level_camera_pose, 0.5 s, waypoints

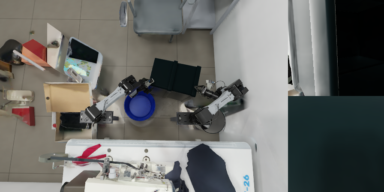R 56 1345 326, 69 60 40, 51 -2 -86, 89. L 458 1289 276, -73 48 50, 47 87 -16, 73. Camera 1705, 0 99 16, 100 0 0
R514836332569560540551498414089 L615822319427548550547587484073

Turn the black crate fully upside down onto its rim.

R510842328567564538551497414089 L614822319427548549547587485074
